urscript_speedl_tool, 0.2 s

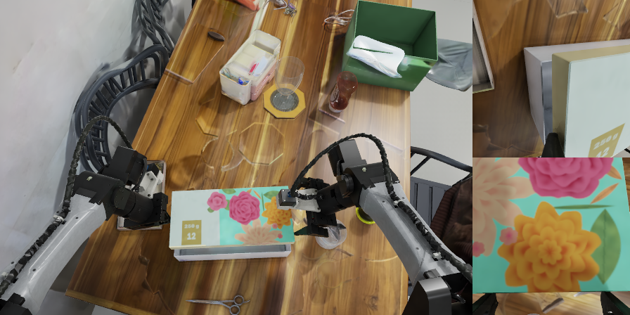R 139 771 224, -56 83 -3, -4 2 100, 93. L -173 770 209, 42 91 0, 91 -42 5, 0. Camera 897, -1 90 44, 100 1 0

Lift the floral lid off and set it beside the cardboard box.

speedl(in_tool([-0.016, 0.169, -0.002, 0.05, 0.00, 0.03]), a=5) # right
rq_move(0) # right
speedl(in_tool([0.172, 0.005, 0.016, 0.02, -0.06, -0.03]), a=5) # left
rq_move(255) # left
